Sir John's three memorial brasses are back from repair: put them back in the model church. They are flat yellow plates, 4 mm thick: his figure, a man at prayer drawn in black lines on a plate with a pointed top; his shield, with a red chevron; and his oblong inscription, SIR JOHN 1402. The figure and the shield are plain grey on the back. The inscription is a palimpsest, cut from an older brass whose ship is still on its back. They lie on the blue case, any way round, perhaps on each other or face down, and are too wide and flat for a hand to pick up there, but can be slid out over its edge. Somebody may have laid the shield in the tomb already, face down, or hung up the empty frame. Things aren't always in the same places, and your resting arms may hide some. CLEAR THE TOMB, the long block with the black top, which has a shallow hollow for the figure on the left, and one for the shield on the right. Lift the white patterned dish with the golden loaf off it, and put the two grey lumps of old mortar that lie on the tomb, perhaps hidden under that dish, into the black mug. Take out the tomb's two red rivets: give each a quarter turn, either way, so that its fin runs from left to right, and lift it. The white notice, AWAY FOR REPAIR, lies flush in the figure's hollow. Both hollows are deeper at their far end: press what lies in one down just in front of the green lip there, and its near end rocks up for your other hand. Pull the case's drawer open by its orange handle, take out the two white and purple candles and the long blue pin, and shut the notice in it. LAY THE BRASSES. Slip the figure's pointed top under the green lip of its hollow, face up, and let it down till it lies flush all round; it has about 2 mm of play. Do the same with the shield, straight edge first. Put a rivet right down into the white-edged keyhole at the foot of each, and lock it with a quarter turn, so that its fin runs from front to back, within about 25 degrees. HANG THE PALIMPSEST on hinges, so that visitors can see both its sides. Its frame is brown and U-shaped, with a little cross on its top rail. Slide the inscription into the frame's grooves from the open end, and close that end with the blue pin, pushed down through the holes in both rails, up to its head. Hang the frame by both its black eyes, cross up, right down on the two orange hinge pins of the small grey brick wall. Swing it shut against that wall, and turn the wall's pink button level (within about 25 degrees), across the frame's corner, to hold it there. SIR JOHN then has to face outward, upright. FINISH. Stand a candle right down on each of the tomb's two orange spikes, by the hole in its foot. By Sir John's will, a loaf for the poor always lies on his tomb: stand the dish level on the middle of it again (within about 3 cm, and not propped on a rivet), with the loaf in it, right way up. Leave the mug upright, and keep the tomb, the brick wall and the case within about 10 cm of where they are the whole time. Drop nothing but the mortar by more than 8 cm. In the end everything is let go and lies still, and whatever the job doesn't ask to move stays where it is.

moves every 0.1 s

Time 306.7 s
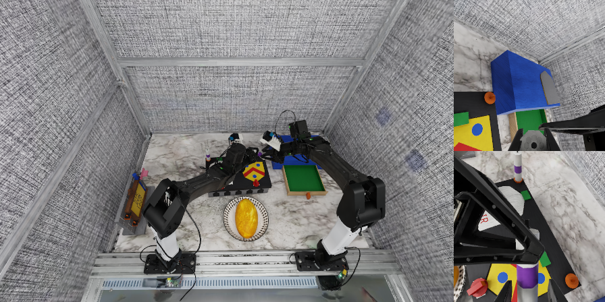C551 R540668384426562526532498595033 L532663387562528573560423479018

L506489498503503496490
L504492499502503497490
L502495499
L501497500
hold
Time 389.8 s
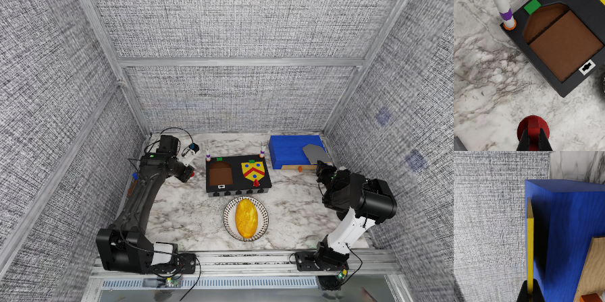C551 R617695391498516599497599484004 L463669359528587540581501441008

R491447476509497480497
R488436475514495471497
R483432477517494458497
R479426480520493447497
R475425483521492436497
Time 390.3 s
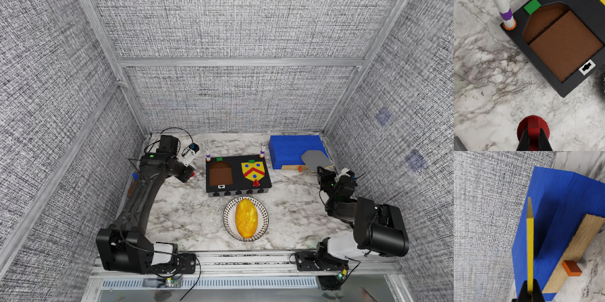C551 R610689378496521598531593482004 L463669359528587540581501441008

R473427485521492428497
R473431485521493424497
R474434484520494423497
R472438483520495423497
R471438483521496423497
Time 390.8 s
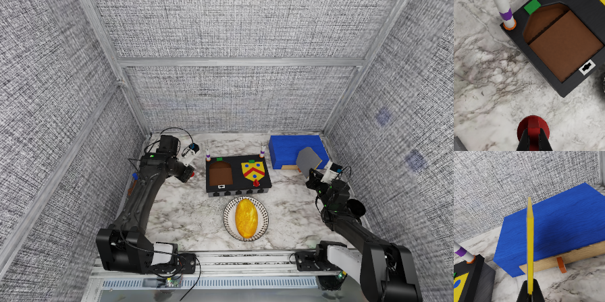C551 R596680369490520598593537502004 L463669359528587540581501441008

R470443484521496424497
R470445484521497426497
R469447484522497428497
R468446484523497429497
R467447485524497433497
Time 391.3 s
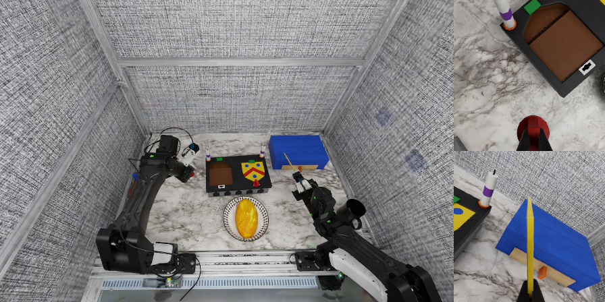C551 R577678361485523596581447525004 L463669359528587540581501441008

R466447487524498438497
R463446490524499448497
R459443493524500457497
R452442498523502471497
R446438502524502483497
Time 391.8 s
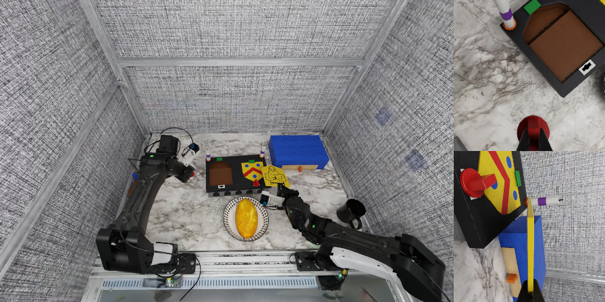C551 R556683353485529595509405531004 L463669359528587540581501441008

R441438504523503496497
R437439505521503505497
R434441507518502513497
R432445509514502518497
R433451511510502523497
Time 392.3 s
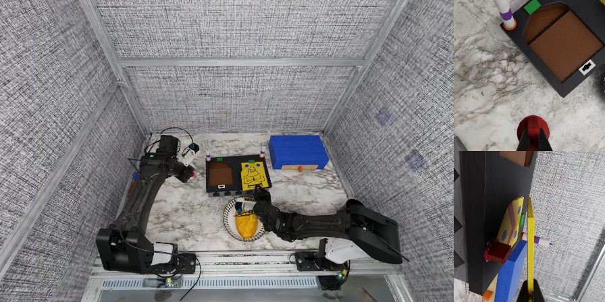C551 R531683352486526595482404524004 L463669359528587540581501441008

R432456511507501526497
R432463512503500528497
R431467512501500529497
R434470512500500529497
R436472512499499529497
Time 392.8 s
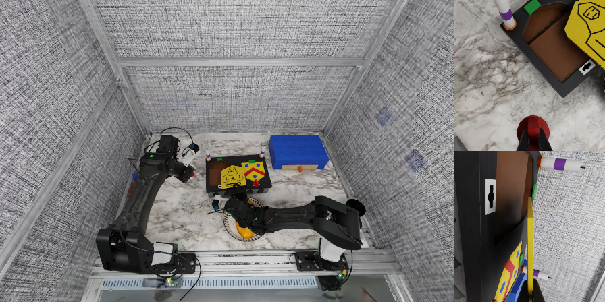C551 R508686354484531594486405529004 L463669359528587540581501441008

R452475511501500526497
R465477511502501523497
R475478510503501520497
R477482510503501518497
R478488511503501516497
